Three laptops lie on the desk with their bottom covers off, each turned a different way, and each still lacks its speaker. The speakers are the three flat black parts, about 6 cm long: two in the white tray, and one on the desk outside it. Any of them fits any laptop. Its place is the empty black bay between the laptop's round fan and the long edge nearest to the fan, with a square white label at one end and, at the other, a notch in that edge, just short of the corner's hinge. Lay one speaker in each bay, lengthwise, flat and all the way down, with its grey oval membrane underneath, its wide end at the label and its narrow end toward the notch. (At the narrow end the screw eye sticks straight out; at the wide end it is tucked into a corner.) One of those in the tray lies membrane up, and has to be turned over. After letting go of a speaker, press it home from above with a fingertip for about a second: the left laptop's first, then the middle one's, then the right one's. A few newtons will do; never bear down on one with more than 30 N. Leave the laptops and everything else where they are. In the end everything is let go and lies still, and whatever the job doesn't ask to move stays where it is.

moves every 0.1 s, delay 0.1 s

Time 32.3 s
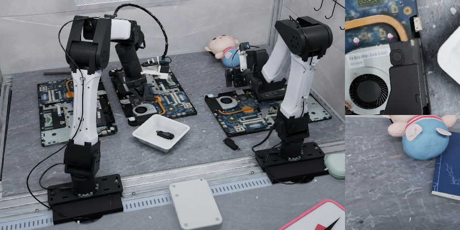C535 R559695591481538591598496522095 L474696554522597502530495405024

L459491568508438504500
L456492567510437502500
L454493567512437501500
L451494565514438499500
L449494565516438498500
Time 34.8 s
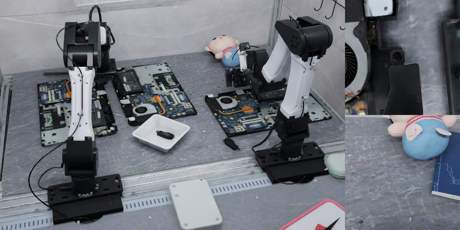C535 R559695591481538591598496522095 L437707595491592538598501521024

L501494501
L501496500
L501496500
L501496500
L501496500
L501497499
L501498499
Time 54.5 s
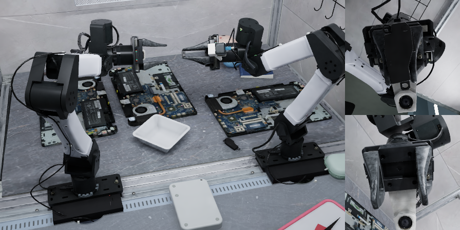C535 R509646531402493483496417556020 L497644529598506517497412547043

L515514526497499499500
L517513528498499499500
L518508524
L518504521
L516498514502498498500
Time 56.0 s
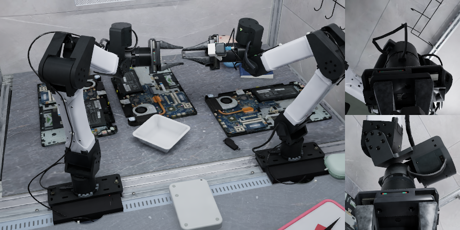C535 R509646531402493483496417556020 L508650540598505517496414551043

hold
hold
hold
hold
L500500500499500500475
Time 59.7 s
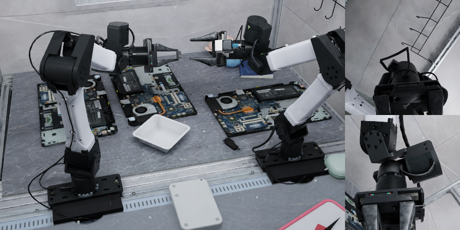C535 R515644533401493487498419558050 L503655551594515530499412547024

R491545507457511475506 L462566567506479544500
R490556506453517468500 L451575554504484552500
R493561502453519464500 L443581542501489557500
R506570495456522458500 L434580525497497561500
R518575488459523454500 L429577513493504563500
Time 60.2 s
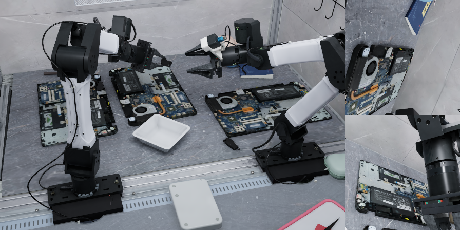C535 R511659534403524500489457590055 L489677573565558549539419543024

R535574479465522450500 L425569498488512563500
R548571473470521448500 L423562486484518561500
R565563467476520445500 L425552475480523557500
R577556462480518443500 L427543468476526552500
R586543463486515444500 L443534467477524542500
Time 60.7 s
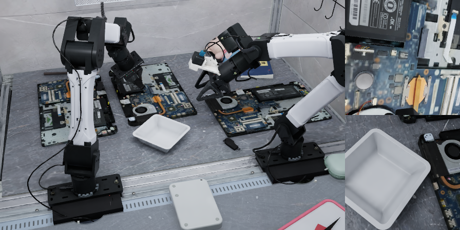C535 R523681525434575503497493600055 L467696574520592533586467538024

R592533465490512446500 L457527469479521533500
R582525471494508455500 L473521474483515523500
R570519476496505463500 L483517481487510515500
R549515482497503475500 L491513487491506509500
R532513487498501483500 L495510490493504507500
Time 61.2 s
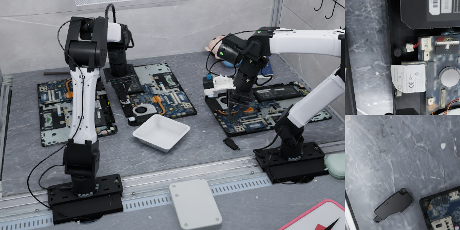C535 R547689516478598503503498600055 L458703568501598518597495525024

R520510490498501490500 L495508491494503505500
R515510491497500493500 L495508491494502505500
R514510491496500494500 L494508491494501504500
R513509491496500494500 L494508491494501504500
R513508491496500494500 L494508491494501504500
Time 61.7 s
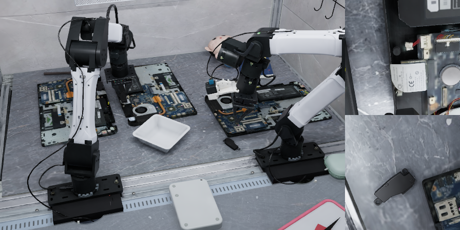C535 R549690516482598504503497600055 L458703568500598518597496523024

R512508492496500495500 L495507492494501504500
R512508492496500495500 L496504494496500503500
R511507492497500495500 L498500497
R508504494497500497500 L500498500
R504502496 L500497501
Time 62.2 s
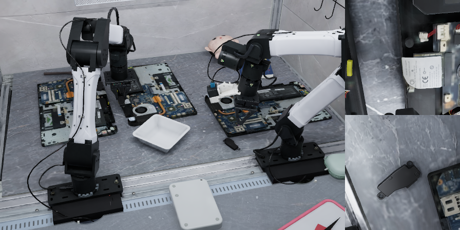C535 R551692514486599502503498600055 L457706566496599512597501523024

R501501498 L501497502
hold
hold
hold
hold
R499501499500505500500 L501501501
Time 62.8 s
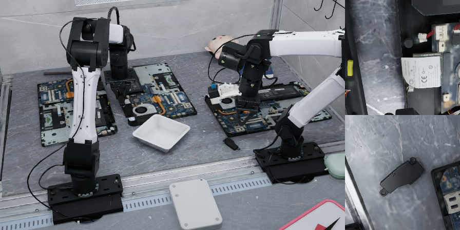C535 R551692514486599501503499600055 L457705566496599512597501523024

R499502498500509499500 L502502502
R499504497499521499500 L503505502
R499505496500531498500 L505508503
R499507496501544498500 L506513502
R499508497502552498500 L507517502
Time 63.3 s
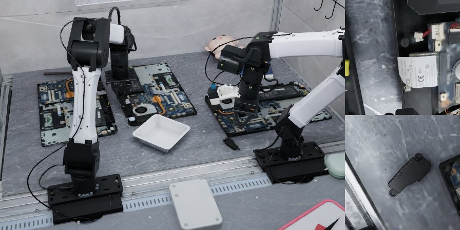C535 R552694511489599501526502597055 L458706566496599513598501522024

R499508500503556500500 L506518501
R498508502504558501500 L504519499
R496508504505549502500 L503518497
R494509506505541503500 L502517496498499500500
R493509510505528503500 L502516497
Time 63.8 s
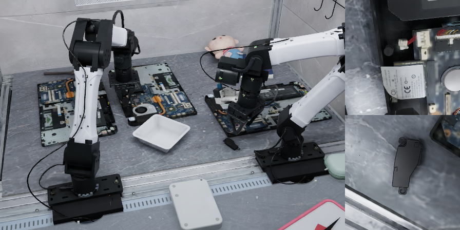C535 R552697508493600506575501567055 L460708568497599514598500521024

R493509512505518502500 L502515497
R493506511505510502500 L502515496
R493504511505505502500 L502514496
R494501510505503502500 L501513496
R496500509505502501500 L500513495
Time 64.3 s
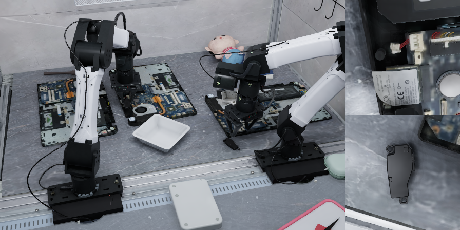C535 R551700509493599508583501556055 L462710568497599514598500521024

R497500509505502500500 L499513495
R498500508504502500500 L499512494
R498500508504502500500 L499512495
R498499507504501500500 L499511494
R499499505503501500500 L499511494
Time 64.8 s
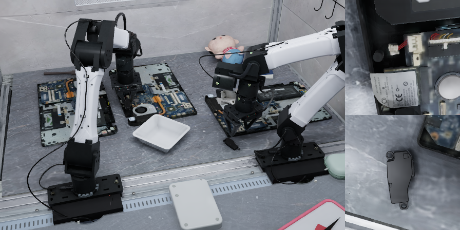C535 R550700510494599510583500555055 L462711568497599514598500521024

R499500503 L499510495
L500506498
L500502500
hold
hold
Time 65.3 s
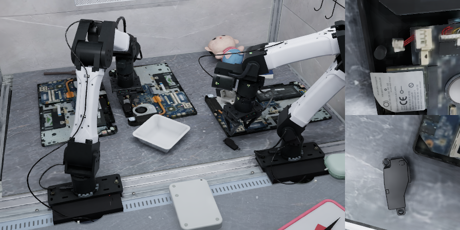C535 R550700511494599512584499554055 L461713567497599512598501522024

R495502502500499502485 L500499500500500500514
R491504504500498503485 L500499500500500500509
R486512509501497503491 L501489502503500499505
R484519513500497503500 L501479504505500498500
R485524514500497502500 L501468506508500498500
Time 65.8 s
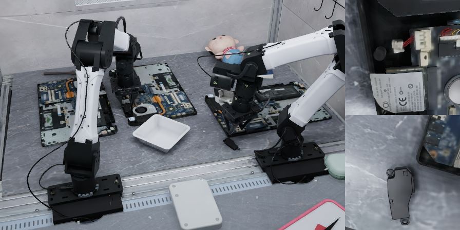C535 R547703514493599513584499554041 L461713567497599513598501522033

R485525515500497502500 L502458508511500497500
R486523511500496503500 L499460505509500498511
R487521509500496503500 L495470501506499498511
R489518506499496503500 L491482492501499500506
R490516505499497503500 L488487485497500500500
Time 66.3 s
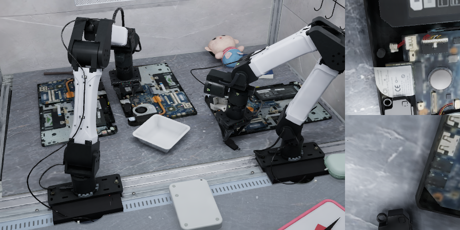C535 R545713519494599514585498553041 L462705568498598520597497522043

R492513503499497502500 L486487479495500501500
R494512500498497502500 L484485479495500501500
R496509499498497501500 L486487481496501500500
R498508498498498501500 L489490484497501500500
R499506496498498501500 L492492489
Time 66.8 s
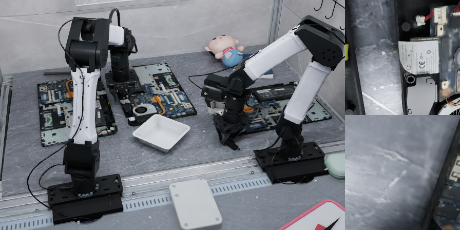C535 R544717520494599514584498554041 L457705562496599512597501524043

R499505497498498501500 L496492493
R499504497498498501500 L497489497
R498503497498498501500 L497488498
R499503497498498501500 L497487499502502499500
R498503497498498501500 L497488499
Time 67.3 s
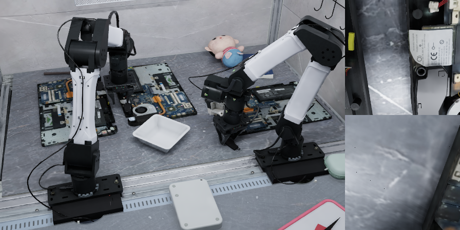C535 R544717520494599513584498554041 L457706560496599511597501524043

R498503497 L498489499
R499503498 L499494498
R499503498499498500478 L501499498
R499503498499498500478 L501502498
R501503498499499499488
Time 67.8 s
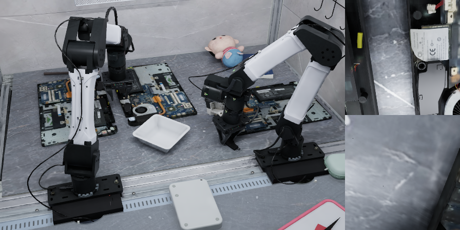C535 R543717520492599513584499555024 L456703560497599513597500522043

R502503498499500499495
R502503498499500499495
R502503498499500499495
R502503498499500499505
R502503498
R502503498
R502503498
R502503498
R502503498
R502503498
R502503498
R502503498
R502501498
R502500498
R502494498
R502487498
R501474500499501499500
R499461502499503500500
R493450512500511501500
R492449519499520501500
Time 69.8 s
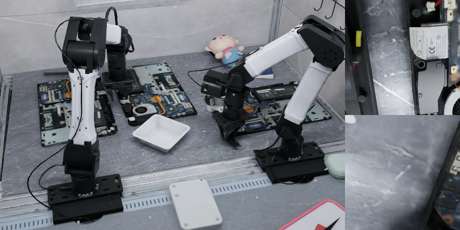C535 R541710521492599512585500553024 L456703560497599512598500522043

R493458532498533499500 L500503500
R495468541497543497500 L500505501
R497478551496550496500 L500511501
R498482557497554497500 L500516502
R502484562499556498500 L500521501
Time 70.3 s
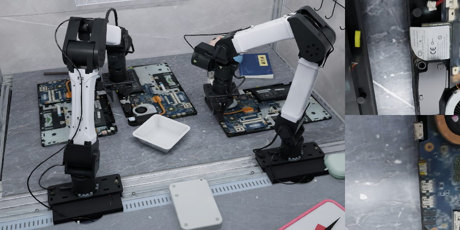C535 R536700540498599511600501506024 L456705560497599512598500522043

R506486564500557498500 L500522502
R512490565501558498500 L500519502
R517493566501558497500 L500516502500500500500
R525498565501558497500 L500512501
R531500565501558496500 L500511499498500500500
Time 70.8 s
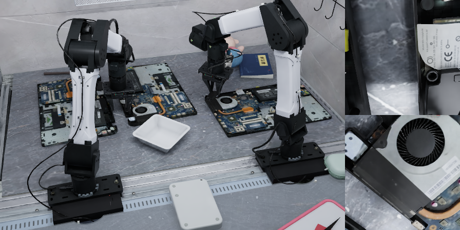C535 R538700569506599509579501439024 L456712559497599510598501522043

R536503558501555496500 L500510498
R539505552501551495500 L500511497
R536506536501541495500 L500510497
R532505524500533495500 L500510497
R524503509500521496500 L499510497
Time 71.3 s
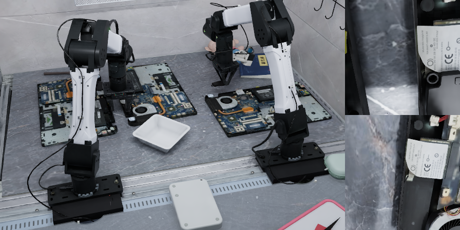C535 R551706591511599504530500405024 L456712559497599510598501522043

R517500502500513496500 L499510497
R511497499500507496500 L500510497
R510498497500505496500 L500510497
R508497496500503496500 L499510497
R508497496499503496500 L500510497
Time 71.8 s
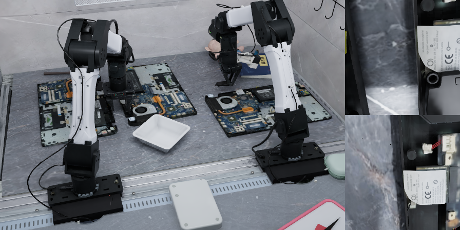C535 R554708592512599503522500402024 L456712559497599510597500522043

R507495497500503496500 L500510497
R507494498500503496500 L500510497
R507494497500502496500 L500510497
R507494497500502497500 L500510497
R505494497 L499510497
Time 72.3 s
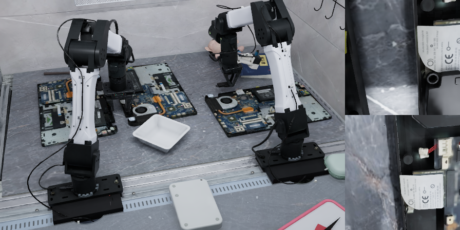C535 R555708592514599503520500402024 L456712559497599510597500522043

R504495497 L499510497
R502495498 L500510497
R501495500 L500510497
R500495500 L499510497
R499495501 L500510497
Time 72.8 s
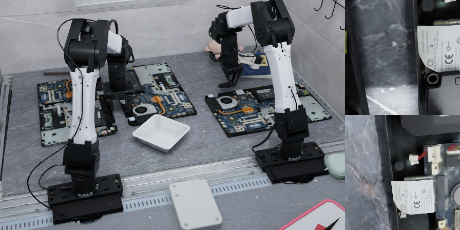C535 R556708591516599502519499402024 L456712559497599510597500522043

R499495502 L500510497
R499496501 L500510497
R499497501 L500510497
R499499501 L500510497
L500510497
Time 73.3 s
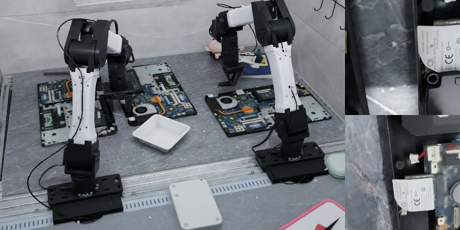C535 R556707591515599503519500402024 L456712559497599510597500522043

L500510497
L499510497
R499502501 L500508497
R500503501 L500506498
R501507500 L500498500500500500500
R502511498 L500489502502500500500
R503515495 L502475503
R504516494 L503461505503501500500
R502513496 L503449506503501500500
R501509499 L502442507504501500500
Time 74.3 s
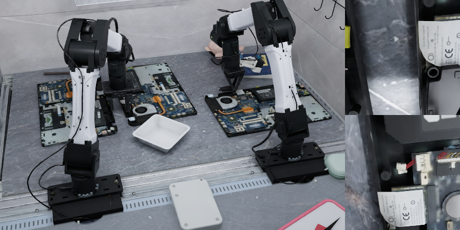C535 R558712588516599501519498402024 L456709559497600509597501522043

R500507500 L501448503504500500500
R500506499 L501457498
R499505498 L500470496
R498504497 L501477498
R497503497 L501479500
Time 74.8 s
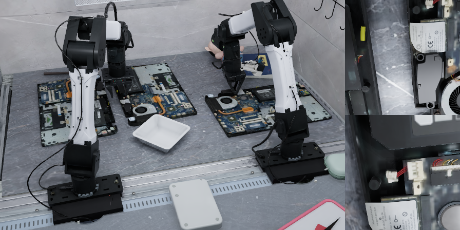C535 R558714587515599502519499402024 L456700559497600509597501522043

R497502497 L501479503504500500500
R498502498 L502479504504500500500
R499502498 L502479505505500500500
R499502498 L502481505505500500500
R499502498 L501486502503500500500
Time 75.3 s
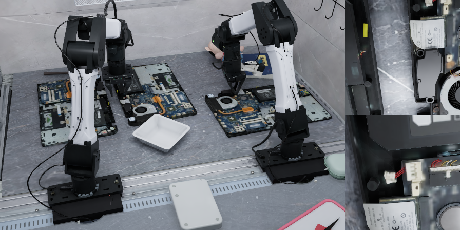C535 R558714587515599503519500402024 L456696560497599511597500522043

R499502498 L501494500
R499502498
R499501498 L500503499
R499501498 L499503500
R499501498 L499503500
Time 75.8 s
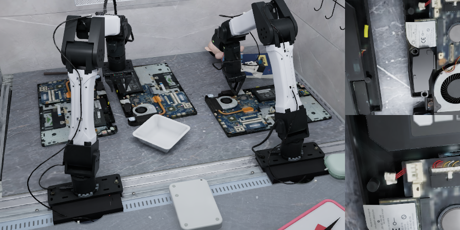C535 R558714587515599504519501402024 L457694560497599513597500522043

R499501498 L499503500
R499501498 L499503500
R499500498 L500503500
L500503500
L500503500
L500502500
R499500498499499500514 L500503500
R500500498499499500509 L500502500
R500500499499500500505 L500502500
L500502500
R500500502 L500502500
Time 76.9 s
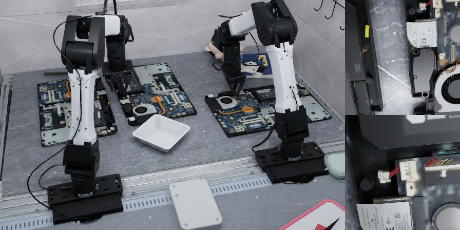C535 R558714586515599502519499402033 L457694560497599513597500522043

R499500503 L500502500
R500500503 L500502500
R498490505504500501500
R497479508507500503500
R497469510510500504500
R496462511512500505500
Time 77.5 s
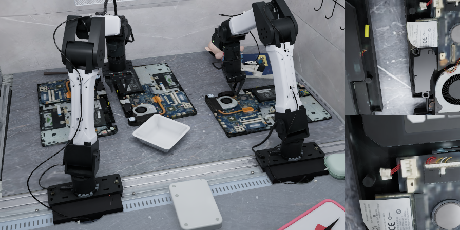C535 R558710587513599506519503402033 L457694560497599512597500522043

R495472509507500503511
R494485507502500501511
R489495508496500498506
R484499509493500497500
R483506507491500496500
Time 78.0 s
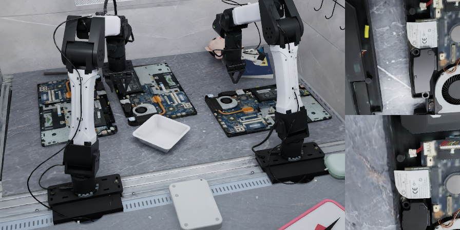C535 R554700592511599512519509402043 L457694560497599512597500522043

R487512501490500495500
R495513497491501496500
R499513497494501497500
R501510498496501498500
R500509499497501498500
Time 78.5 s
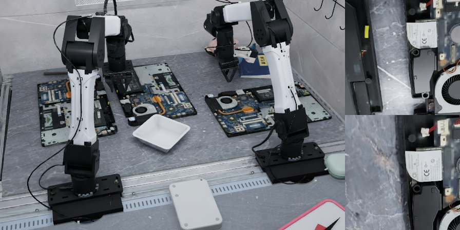C535 R551702592514599505520502402043 L457694560497599512597500522043

R500509500
R499509501
R499509502
R499509502
R499507501
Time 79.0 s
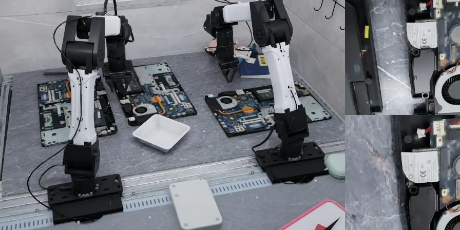C535 R551703592515599503520500402043 L457694560497599512597500522043

R500504501
hold
hold
hold
hold
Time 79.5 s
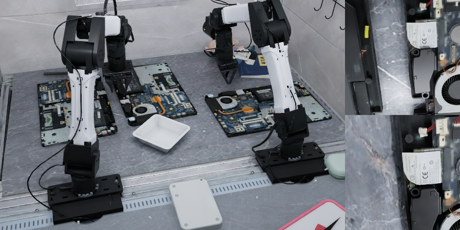C535 R551704592515599502519499402043 L457694560497599512597500522043

hold
R500503500
R500505500
R500511500
R500517500
R501522500
R501526499
R501525499
R501522499500500500500
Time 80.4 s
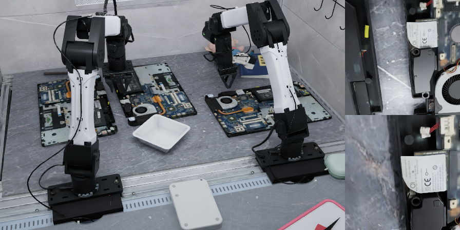C535 R551710592515599501520498402043 L457694560497599512597500522043

R501519497499500500500
R501517496
R501514496498500500500
R501513495
R501512495
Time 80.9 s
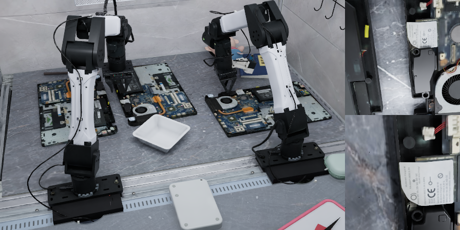C535 R551713591516599501520498402043 L457694560497599512597500522043

R501512495
R501512495
R501512495
R501512495
R501512495
R501512495
R501512495
R501512495
R501512495
R501512495
R501512495
R501512495
R501512495
R501512495
R501512495
R501512495
R501512495
R501512495
R501510496
R501508496
R500500498500500500500
R499492500501500501500
R499477501502500501500
R499463503
R501451503
R503445502
R505453497
R507459494501501500500
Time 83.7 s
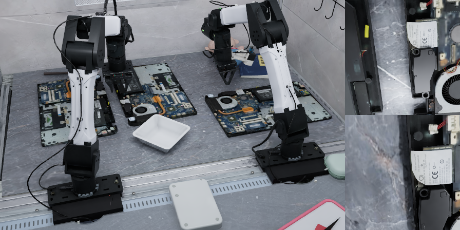C535 R550703593515599502520499402043 L457694560497599512597500522043

R506468495
R505475497
R505478498
R504479500503501501500
R503479501504501501500
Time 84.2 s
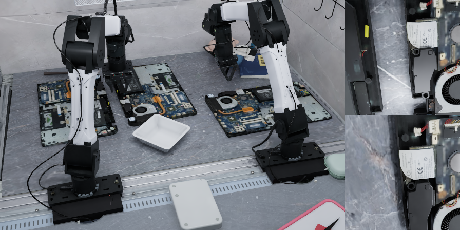C535 R551701592516599499519496402043 L457694560497599512597500522043

R503479502504501502500
R503481502504501502500
R502486502503500501500
R501495501
R501502501
